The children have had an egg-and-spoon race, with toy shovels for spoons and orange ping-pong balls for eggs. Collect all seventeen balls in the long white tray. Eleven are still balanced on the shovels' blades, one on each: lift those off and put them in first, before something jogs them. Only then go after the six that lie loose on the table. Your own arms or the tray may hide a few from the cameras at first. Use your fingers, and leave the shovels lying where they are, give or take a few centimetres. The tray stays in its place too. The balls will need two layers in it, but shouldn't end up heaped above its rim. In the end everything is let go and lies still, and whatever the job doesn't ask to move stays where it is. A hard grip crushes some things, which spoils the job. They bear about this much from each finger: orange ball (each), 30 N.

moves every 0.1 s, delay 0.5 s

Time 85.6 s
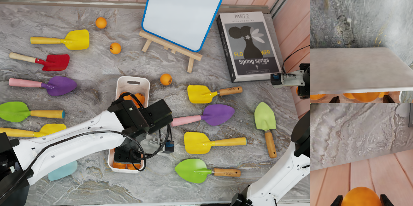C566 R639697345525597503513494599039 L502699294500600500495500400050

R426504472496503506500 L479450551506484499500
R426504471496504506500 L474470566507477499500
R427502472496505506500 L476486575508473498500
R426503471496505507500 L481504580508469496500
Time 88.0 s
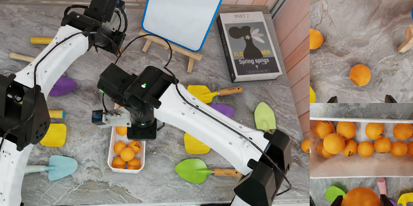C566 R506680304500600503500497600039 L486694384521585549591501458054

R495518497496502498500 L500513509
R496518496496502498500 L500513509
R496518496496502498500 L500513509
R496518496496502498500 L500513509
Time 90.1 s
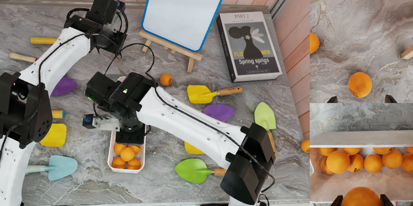C566 R503687303502600499504501600039 L487699386522584549592500460054

L499497501
R499509502 L499509502
R499519504 L500521504
R498531505 L500532505
R497538506 L500541504
R495536508 L500537504
R494532508 L501528504
R494523508 L501515505
R496517507 L501508504
R497512506502501502514 L500505502501500500495
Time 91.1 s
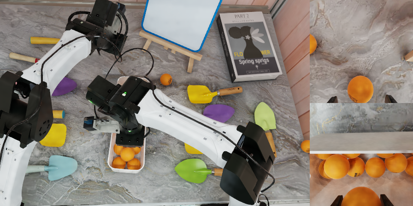C566 R503693303503600498504501600039 L487705387522584549592500460054

R499509505501501501511 L499506500500500501495
R501507504500500500506 L499507499500500501493
R502505504 L499508498499500501493
R504493502 L499507498499500501493
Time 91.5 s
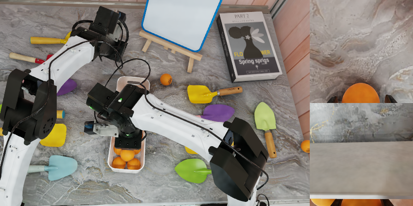C566 R501701304502600499504501600039 L487712388522584550592500460054

R505481501 L499507498499500501493
R511461500501501500500 L499507498499500501493
R519445498501502500500 L499506498499500501495
R541440496503508499500 L498494496
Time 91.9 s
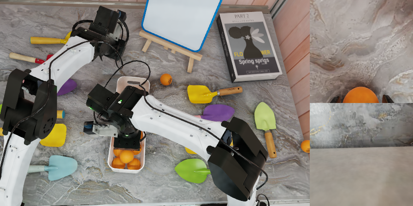C566 R501702304501600500504500600050 L487712389522583550592500460046

R560440496505514498500 L497482494
R579456498507521496500 L497462487498504504500
R588474498508525493500 L497441480498509507507
R590491499509528492500 L502424464498519513500
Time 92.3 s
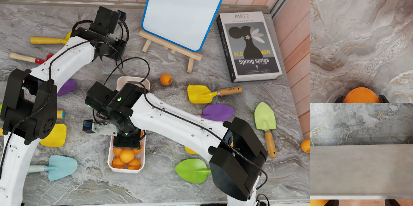C566 R501697304502600499504501600050 L487712389522583551592500460039

R587498501512529493500 L507414449498528518500
R586501504514531495500 L510421433496536522500
R583500506517533496500 L516436421494542524500
R581499509520534498500 L516458412491545525500
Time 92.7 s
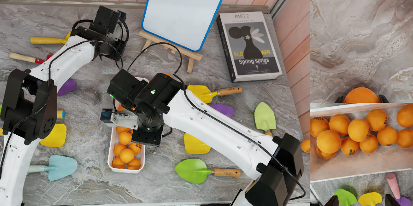C566 R516682303500600504518496598050 L487711388521585548591500459039

R580500509521534498500 L512471410490546526500
R580500510522534499505 L509476409490547524500
R579500510522534500505 L509473409491548521500
R579500510523532500500 L510477412492544517500
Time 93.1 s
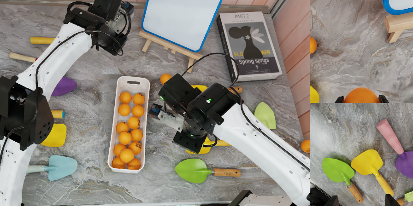C566 R545682301509599510547487588050 L489690378520588543579511440039

R578500511523529500500 L509483415492539515500
R576500512523525501500 L505499434493530511500
R574499514523522502500 L502511454495522508500
R573498516524519503500 L497513475497514505500
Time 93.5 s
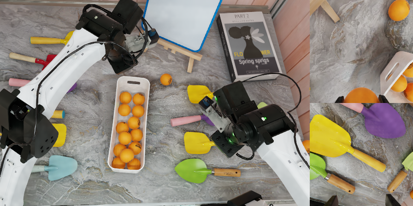C566 R571683302515597522577475559052 L497683355516595525542516411039

R574497518525516502500 L498508489500508502500
R576498519525514502500 L501496495502505499500
R578499519524512501500 L501491495502504499500
R573504518522510500500 L499488494501504499500
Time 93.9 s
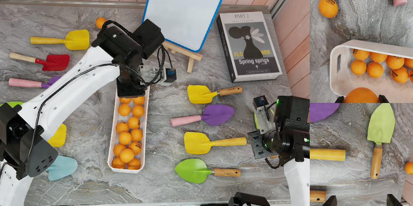C566 R601686301524592532595471511054 L504683331510599511503511401039

R569505518521508498500 L497488493501503500500
R552508517518505495500 L497488493501503500500
R539510514515503493500 L498488492501503500500
R524507511511501492500 L497488492501503500500
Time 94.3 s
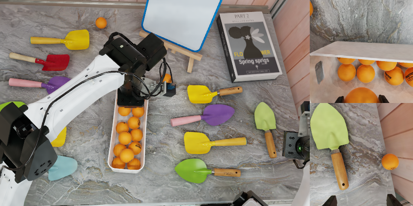C566 R622689301527588539596478483054 L504688330508599509499510400039

R516506508508500493500 L497488492500503500500
R513500505506500494500 L497489492
R511496504505501494500 L497488492500503500500
R510495502504501495500 L497488492500503500500
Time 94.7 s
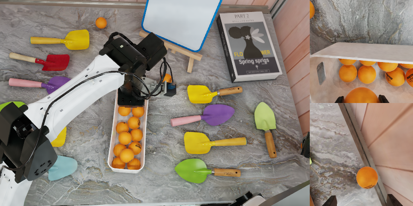C566 R639696303526584547594488469054 L504688330508599510498510401039

R508495501503501496500 L497488492500503500500
R507496501503501497500 L497488492500503500500
R506496501503501497500 L497488492500503500500
R506496501503501497500 L497489492
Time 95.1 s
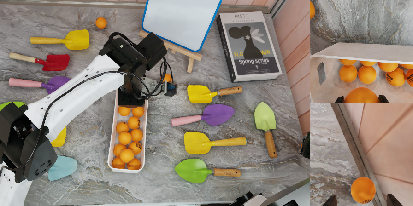C566 R642700306529580552594487468054 L504688330509599510498510401039

R506496500502501497500 L497489493
R506497500502501497500 L498493495
R506497500502501497500 L498497496
R506497500502501497500 L499499497
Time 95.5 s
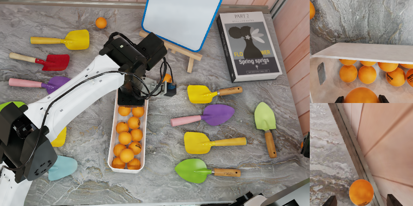C566 R642700306529580553594487468054 L504688330508599510498510401039

R506497500502501497500 L499499497
R506497500502501497500 L499499497
R505497500 L499499497
R504497500 L499499497
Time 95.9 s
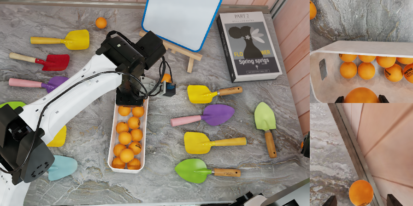C566 R642699306529579553594487468054 L503685329509599511497511401039

R502498500 L499499497
R501498500 L499499497
L499499497
L499499497
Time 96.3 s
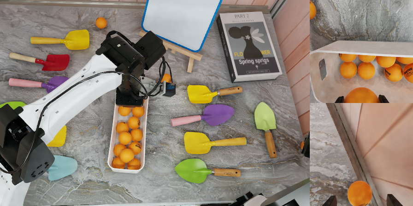C566 R643699306531579554593485467054 L503685329509599510496511401039

L499499497
L499499498
L499499498
L500500498
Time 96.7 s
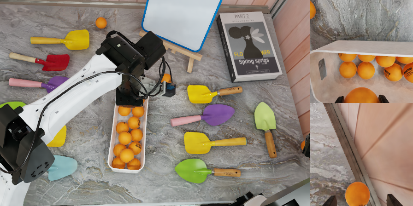C566 R644699306532578554593485467054 L503685329509599510496511401039

L500500498
hold
R501510500 L501509499
R501521499 L503518500
R502531499 L505529501
R503535500 L508535505
R505528502 L510533507
R506519503 L512530509502500497500
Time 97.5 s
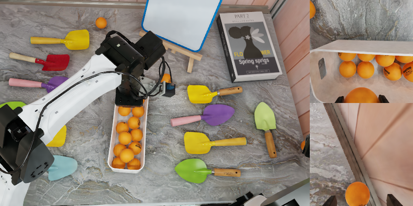C566 R644699306532578554593485467054 L503685329509599510496511401039

R507510503502499497495 L512524509502500497500
R506506503501499497495 L510522507
R504504502501499498493 L508520505500500499514
R502504501500499499493 L506520503500500500511
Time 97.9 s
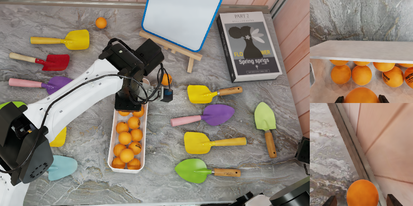C566 R642709305530579553593487467054 L502693328507599508496508400039

R500504500499499500493 L504518502499500501506
R500505500499499501493 L503518501
R499505500499499501493 L502505499
R499505500499499501495 L500493497
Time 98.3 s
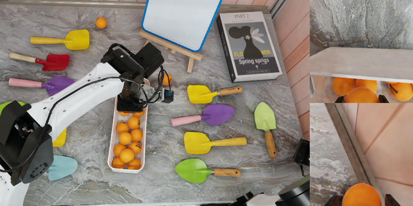C566 R644713305532578554593485466049 L504696330509599511496511401041

R499492500 L495473500499499501500
R500480501 L491454504500497500500
R491459503495495499500 L483452525504490499500
R485441505493492497500 L474458542507483498500
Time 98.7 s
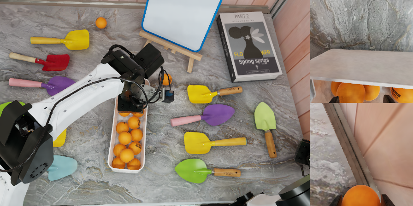C566 R644712306532577555593485466040 L504697330510599512497512401050

R461443505488487495500 L465480561509474497500
R438457503482483497500 L463500572510468496500
R418481498476480498500 L468517577512465493500
R414493493473479497500 L476523584515464489500
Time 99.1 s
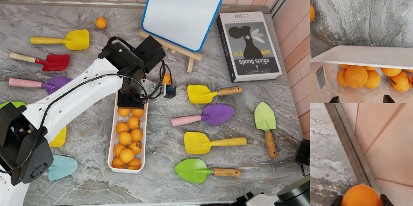C566 R644710305532577555593485466039 L504687331512598513497514401050

R416500490472477495500 L481522588518463484504
R420500488472477493500 L482520592520462480500
R425498488473477492500 L481520594521462477505
R428496489474477490500 L481519595522463474500
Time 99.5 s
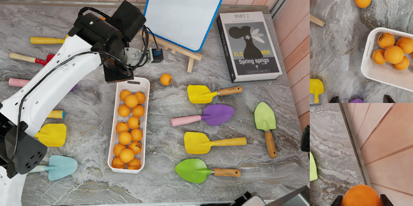C566 R629688312530577556595474485039 L492675350512595529525526407050

R430495489476476490500 L481519595522466473500
R432496491476475489500 L480520595521468472500
R433495492478474490500 L481524589519473474500
R433494495480473490500 L483522584518477475500
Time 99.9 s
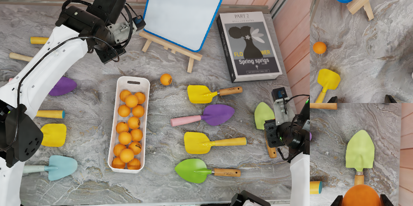C566 R602687313518586548593470520039 L485678370513588547555533423054

R433493496482472492500 L489523563516483480500
R431493497483471493500 L495525546513488484500
R430492497484471495500 L500523528510493489500
R428493497485470497500 L502523519507496492500
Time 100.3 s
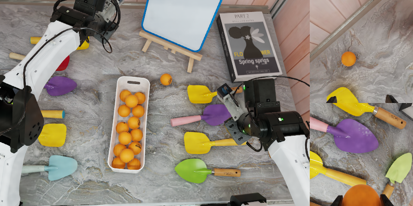C566 R571685314508595532574473562039 L477686398513574567585527454055

R427494497486470498500 L502523513504497495500
R426495496487470498500 L501520511503498496500
R430498496488473498500 L500518510503498497500
R435501495489476498500 L500519509502498497500
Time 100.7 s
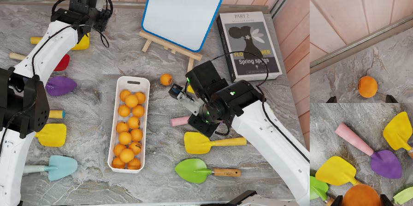C566 R548683316505598521552480583039 L472691411512565575593520468055

R452508493491482497500 L500519508501498498500
R465513492492485496500 L500518508501498498500
R483516491493490495500 L499518508501498498500
R493516493495493495500 L499518508501498498500
